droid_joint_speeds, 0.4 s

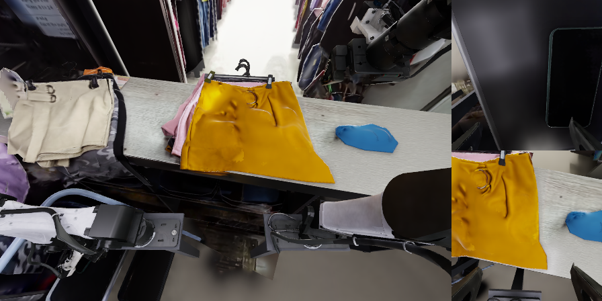R joints -13 78 98 -84 -7 -12, 277 -271 299, 46 2 -89, 2 -100 -1, 92. L joints 89 171 74 10 -10 -68, -23 559 -332, -17 7 -98, 39 92 0, 92. Camera -79 0 552, 55 0 -84, 1 -100 0

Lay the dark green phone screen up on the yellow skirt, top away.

[0.00, 0.00, 0.00, 0.00, 0.00, 0.00, 0.00, 0.00, 0.06, 0.07, -0.02, 0.00, -0.01, 0.00]
